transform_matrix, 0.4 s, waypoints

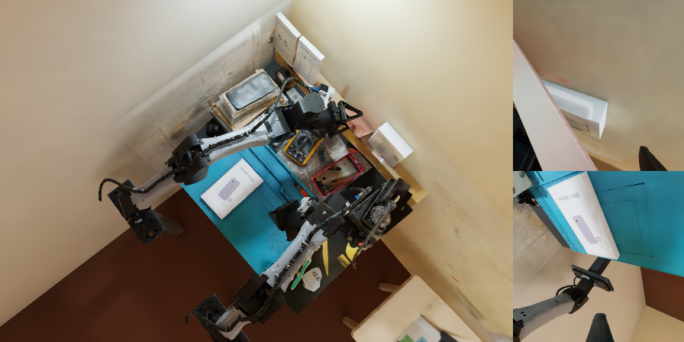R 323 -58 168, -32 62 -72, -32 -79 -53, 0. L 668 5 221, 80 -51 -32, 37 0 93, 65. Camera 205 -138 1392, 13 16 -98, 78 -62 0
right matrix: 0.894 -0.316 -0.317 0.323 -0.059 -0.786 0.616 -0.058 -0.444 -0.532 -0.721 0.168; gripper: 0.000
left matrix: 0.468 0.370 0.802 0.668 0.863 0.002 -0.505 0.005 -0.189 0.929 -0.319 0.221; gripper: 0.065

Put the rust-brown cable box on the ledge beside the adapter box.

right matrix: 0.889 -0.324 -0.323 0.323 -0.063 -0.785 0.616 -0.058 -0.454 -0.527 -0.718 0.168
left matrix: 0.501 0.043 0.865 0.699 0.865 0.001 -0.501 0.010 -0.022 0.999 -0.036 0.261; gripper: 0.071
